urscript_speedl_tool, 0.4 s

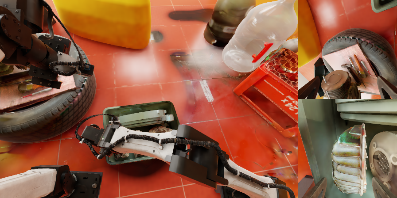R -95 672 119, -4 99 12, 99 2 16, 74. L -252 367 303, -10 89 45, -17 43 -89, 93. Camera 797, 6 88 47, 100 -6 0

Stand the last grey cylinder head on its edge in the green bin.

speedl(in_tool([0.024, 0.164, -0.196, 0.01, 0.01, 0.00]), a=5) # right
rq_move(15) # right
speedl(in_tool([0.000, 0.000, 0.000, 0.00, 0.00, 0.00]), a=5) # left
rq_move(0) # left
